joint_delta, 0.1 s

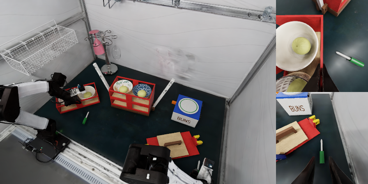R joints -79 69 25 -31 -50 -72, 164 -464 68, 78 0 -63, 1 -100 1, 37. L joints 19 70 34 -36 26 57, 246 312 64, 41 -33 -85, -67 -74 -4, 5. Camera -134 -299 817, 61 30 -73, 44 -90 0

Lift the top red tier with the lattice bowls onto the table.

R500500500500500500501 L503506502486504502495
